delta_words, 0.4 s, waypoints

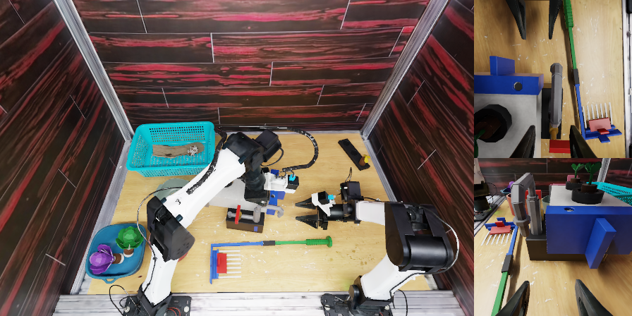R 208 784 394, -97 20 13, 13 0 99, 45. L 75 667 380, 30 95 -3, -12 1 -99, 36. Camera 882, -1 78 63, 100 1 0

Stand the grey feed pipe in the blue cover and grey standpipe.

R right 0 tipaway 0 open 1 L right 26 down 40 near 5 cw 1 tipright 2 open 1
